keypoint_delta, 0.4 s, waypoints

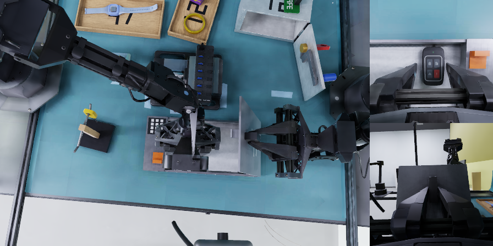R 149 578 86, -94 -34 5, 5 1 100, 14. L 12 754 70, 0 90 -43, -100 2 5, 51. Camera 790, 1 98 20, 100 -1 0

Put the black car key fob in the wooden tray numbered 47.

R500500500501500506500500494 L498503501494499501503500500
